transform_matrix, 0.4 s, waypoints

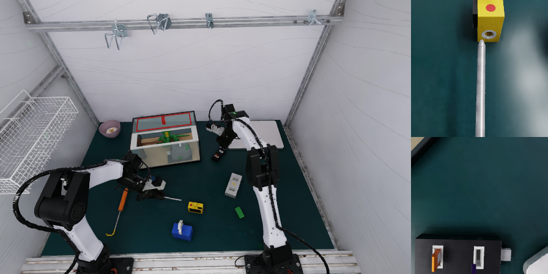R 516 -149 80, 22 27 -94, 79 -61 1, 2. L 255 126 55, -16 -75 -64, -98 21 0, 16. Camera -129 -75 856, 67 0 -74, -2 -100 -2
right matrix: 0.568 0.794 0.218 0.516 0.745 -0.608 0.273 -0.149 0.349 0.008 -0.937 0.080; gripper: 0.002
left matrix: -0.133 -0.978 -0.159 0.255 -0.631 0.208 -0.748 0.126 0.765 0.001 -0.645 0.055; gripper: 0.016

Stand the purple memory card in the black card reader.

right matrix: 0.576 0.790 0.212 0.517 0.738 -0.613 0.282 -0.152 0.353 -0.006 -0.936 0.070; gripper: 0.000
left matrix: -0.133 -0.978 -0.159 0.255 -0.631 0.208 -0.748 0.126 0.764 0.001 -0.645 0.055; gripper: 0.000
